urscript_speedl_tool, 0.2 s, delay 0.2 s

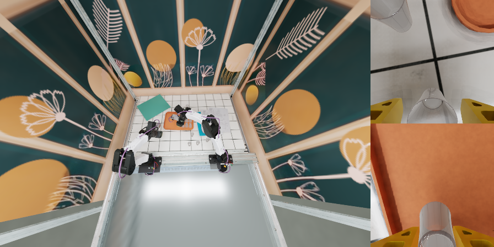R -76 890 504, -32 94 9, 24 -1 97, 25. L -276 899 404, 8 90 44, 98 0 -18, 46. Camera 946, -2 87 49, 100 2 0

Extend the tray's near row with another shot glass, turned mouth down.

speedl(in_tool([0.000, 0.000, 0.000, 0.00, 0.00, 0.00]), a=5) # right
rq_move(80) # right
speedl(in_tool([-0.008, 0.000, 0.002, -0.02, -0.01, 0.02]), a=5) # left
rq_move(206) # left
